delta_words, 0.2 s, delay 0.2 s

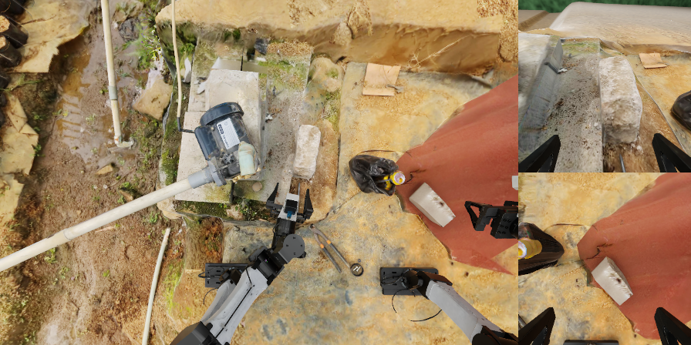R 558 643 -31, 0 89 45, 100 0 0, 95. L 87 774 8, 21 27 94, 98 -5 -20, 89. Camera 945, -2 100 8, 100 2 0

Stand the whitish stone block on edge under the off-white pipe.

R right 0 L right 30 up 18 away 28 tipaway 6 ccw 3 tipright 4 open 5
